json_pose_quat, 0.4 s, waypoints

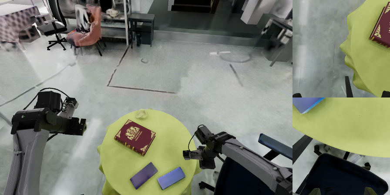R 244 -229 91, 0 -1 -100, 100 -7 0, 50. L 272 401 314, 46 2 -89, 1 -100 -2, 92. Camera -46 67 850, 71 3 -71, 7 -100 2
{"right": {"position": [0.244, -0.229, 0.091], "rotation": [0.004, 0.731, 0.682, -0.005], "gripper": 0.050}, "left": {"position": [0.272, 0.401, 0.314], "rotation": [0.010, -0.971, -0.003, -0.239], "gripper": 0.092}}

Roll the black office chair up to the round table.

{"right": {"position": [0.282, -0.367, 0.069], "rotation": [0.071, 0.889, 0.449, 0.044], "gripper": 0.032}, "left": {"position": [0.272, 0.400, 0.314]}}
